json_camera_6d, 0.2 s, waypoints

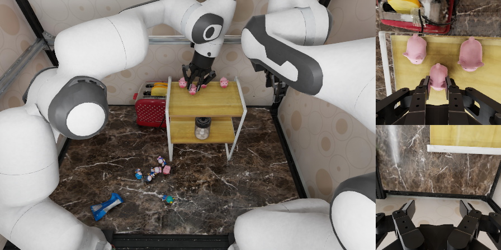R 288 -114 704, 18 63 75, -5 -76 65, 71. L 23 -152 817, -26 66 70, 96 13 23, 23. Camera 892, 0 -64 -77
{"right": {"position": [0.288, -0.114, 0.704], "rotation": [-0.982, 0.160, 0.104, -0.054, -0.758, 0.650], "gripper": 0.071}, "left": {"position": [0.023, -0.152, 0.817], "rotation": [-0.061, -0.738, 0.672, 0.965, 0.128, 0.229], "gripper": 0.023}}

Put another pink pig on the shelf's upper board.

{"right": {"position": [0.288, -0.114, 0.704], "rotation": [-0.982, 0.160, 0.104, -0.054, -0.758, 0.650], "gripper": 0.071}, "left": {"position": [0.023, -0.152, 0.817], "rotation": [-0.062, -0.738, 0.672, 0.965, 0.127, 0.228], "gripper": 0.055}}
